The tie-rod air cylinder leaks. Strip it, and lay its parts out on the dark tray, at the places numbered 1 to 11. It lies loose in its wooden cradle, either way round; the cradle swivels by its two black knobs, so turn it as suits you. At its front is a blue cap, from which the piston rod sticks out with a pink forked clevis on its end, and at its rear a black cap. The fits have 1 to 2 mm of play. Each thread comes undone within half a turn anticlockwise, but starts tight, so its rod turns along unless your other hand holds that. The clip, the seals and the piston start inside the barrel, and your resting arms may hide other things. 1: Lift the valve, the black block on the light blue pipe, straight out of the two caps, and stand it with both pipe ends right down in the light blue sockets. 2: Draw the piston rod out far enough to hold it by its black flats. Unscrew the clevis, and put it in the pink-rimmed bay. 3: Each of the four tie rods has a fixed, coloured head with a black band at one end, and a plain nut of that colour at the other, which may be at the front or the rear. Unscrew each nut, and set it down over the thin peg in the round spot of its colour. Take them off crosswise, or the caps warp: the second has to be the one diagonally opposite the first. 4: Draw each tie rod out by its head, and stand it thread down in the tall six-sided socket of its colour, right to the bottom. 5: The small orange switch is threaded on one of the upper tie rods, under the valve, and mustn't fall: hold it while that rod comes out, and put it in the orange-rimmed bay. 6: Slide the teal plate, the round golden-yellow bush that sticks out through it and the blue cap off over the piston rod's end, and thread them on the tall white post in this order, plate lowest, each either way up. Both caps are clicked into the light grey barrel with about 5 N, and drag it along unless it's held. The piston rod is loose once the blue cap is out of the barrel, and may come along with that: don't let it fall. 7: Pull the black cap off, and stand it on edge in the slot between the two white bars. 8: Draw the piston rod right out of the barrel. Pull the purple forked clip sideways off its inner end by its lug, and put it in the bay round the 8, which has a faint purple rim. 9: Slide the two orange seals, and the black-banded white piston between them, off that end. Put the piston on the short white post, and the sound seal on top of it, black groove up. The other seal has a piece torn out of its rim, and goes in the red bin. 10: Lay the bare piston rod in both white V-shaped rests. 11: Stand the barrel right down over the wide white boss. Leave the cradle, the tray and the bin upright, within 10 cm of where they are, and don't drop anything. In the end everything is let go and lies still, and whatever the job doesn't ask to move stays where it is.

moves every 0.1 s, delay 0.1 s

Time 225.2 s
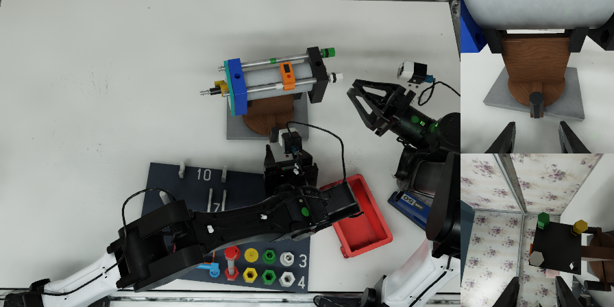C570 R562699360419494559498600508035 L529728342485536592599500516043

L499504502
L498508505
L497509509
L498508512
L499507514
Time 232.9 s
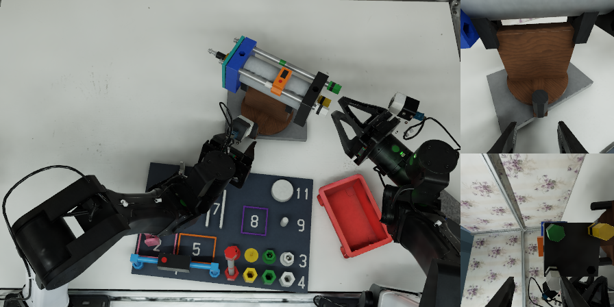C570 R552693346437503577494599491045 L512730347548541577584502446040

R500517479474528504500 L504463504492498502500
R506525489476523504500 L507470506493498502500
R510529497477521503500 L508469506493499502505
R512527504480519502500 L506475505491499504505
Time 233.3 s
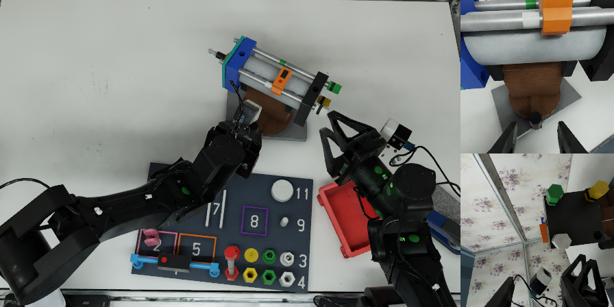C570 R547690338451512586488597480045 L515717348548544576584501446041

R508518504484517501500 L507471508491499504500
R505506504490512501500 L508461510491498503500
R507497505496509501500 L507461509491498503500
R508494504499507501500 L505467507490498504500
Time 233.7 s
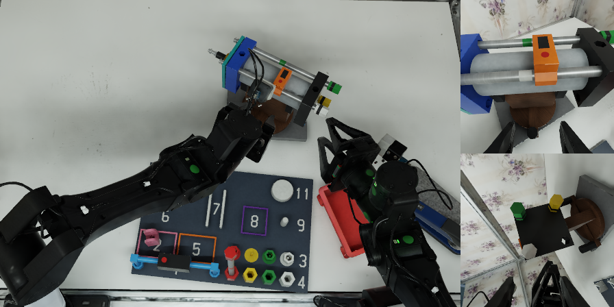C570 R547698338462526589484593466045 L520705352546550573585501447044

R505494503500504501500 L501485503491498504500
R503493502500503501500 L500497502490498505500
R502492502 L500507502490498506500
R501492502 L502504504490498505500
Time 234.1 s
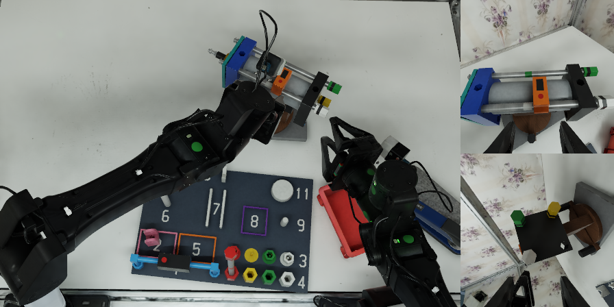C570 R549698339465528590482592465045 L522692354544554571585500447044

R500493501 L503499505492498504500
R500496500 L502497504494498502500
L501501504495498502500
L500506502495498502500
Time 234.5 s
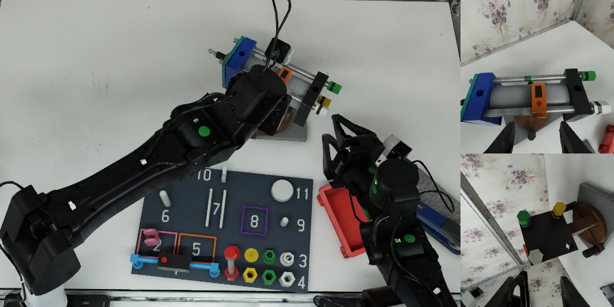C570 R549697339466527590481592466045 L523688355542560569585501448044

L502508505495498502500
L504508508494498501500
L506507510494498501500
L505507510494498501500
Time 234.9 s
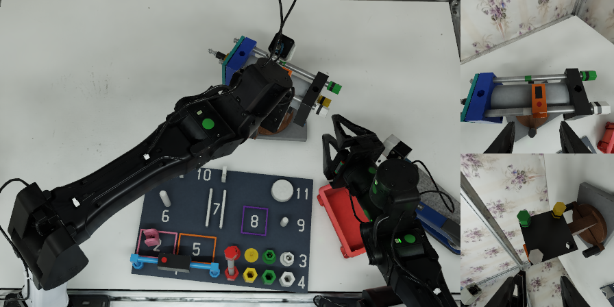C570 R549697339466527590481592466045 L524688356539563567585502448044

L503509506496498501500
L501511503497498500500
L501511502497498500500
L502509502
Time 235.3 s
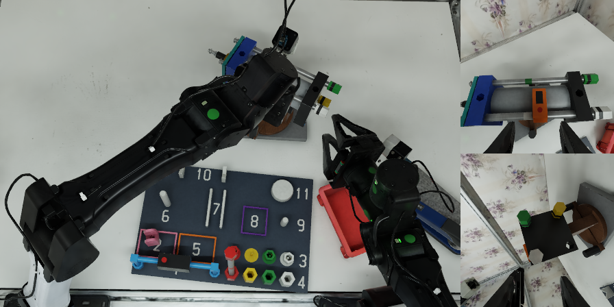C570 R549697339466527590481592466045 L524688357538565565586502449044

L502508503
L503507504
L503505503
L502502503
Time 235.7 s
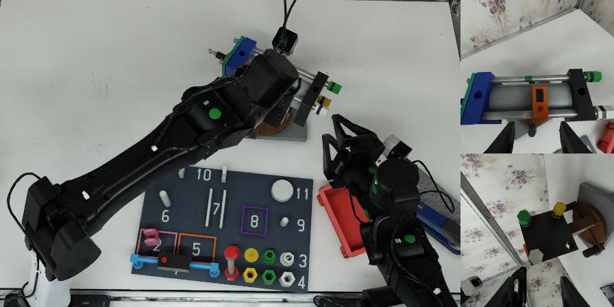C570 R549697339466527590481592466045 L524690357537567564586501449044

L502498502
L501497502
L501497502
L501498502
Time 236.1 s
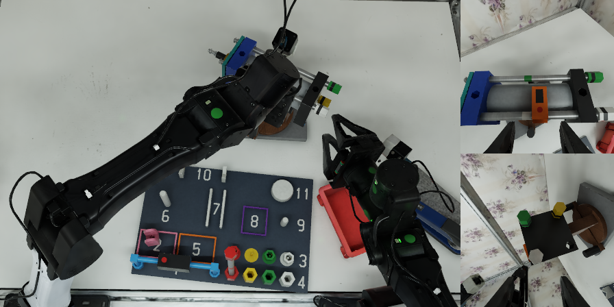C570 R549697339466527590481592466045 L524690357537567564587500450044

hold
hold
hold
hold
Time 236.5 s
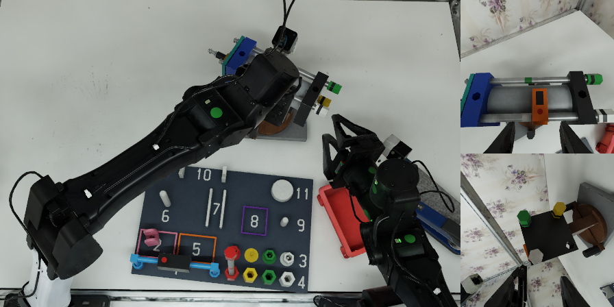C570 R549697339466527590481592466045 L525690358537567565587500450044

hold
R500501504
R500502507
R499502511
R498501512501499500500
R499497509
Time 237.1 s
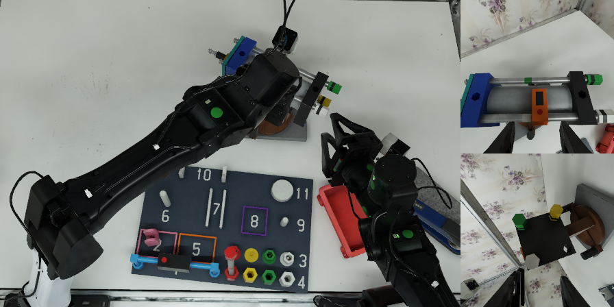C570 R549698341466529590481591464045 L525690358537567565587500450044

R500495505
R500494502503499501500
R499496502
R499497502 L503503503
